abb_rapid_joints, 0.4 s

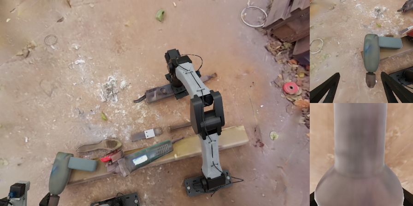R joints 4 136 110 -66 4 84, 448 -184 20, -3 -7 -100, -99 -16 4, 92. L joints 88 84 78 -91 40 111, 115 415 224, 63 -11 -76, -31 -94 -12, 91. Camera 99 10 949, 31 -7 -95, -23 -97 0
T_ROB_R: MoveAbsJ [3.5,135.6,109.9,-65.9,4.0,84.4], vmax, fine, tool0;
T_ROB_R: g_MoveTo 92.2;
T_ROB_L: MoveAbsJ [88.2,83.7,77.6,-90.5,39.7,111.0], vmax, fine, tool0;
T_ROB_L: g_MoveTo 91.4;

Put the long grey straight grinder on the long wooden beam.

T_ROB_R: MoveAbsJ [3.7,133.8,108.4,-64.8,3.9,84.6], vmax, fine, tool0;
T_ROB_R: g_MoveTo 52.4;
T_ROB_L: g_MoveTo 92.2;
